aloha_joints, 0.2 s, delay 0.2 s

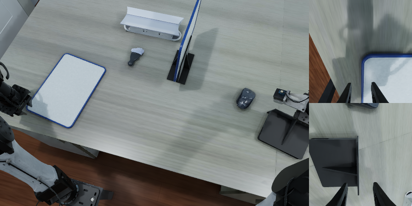R joints -23 120 111 -66 -2 -100, 433 -426 136, 26 -6 -96, 94 -23 26, 41. L joints 49 109 76 -56 0 -33, 228 512 46, 0 1 -100, 99 -14 0, 32. Camera 60 -33 807, 38 10 -92, 26 -96 0
[0.859, 1.907, 1.327, -0.984, 0.000, -0.579, 0.34, -0.402, 2.097, 1.932, -1.143, -0.043, -1.738, 0.44]

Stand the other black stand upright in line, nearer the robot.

[0.859, 1.907, 1.327, -0.978, -0.001, -0.579, 0.33, -0.403, 2.104, 1.812, -1.014, -0.045, -1.740, 0.43]
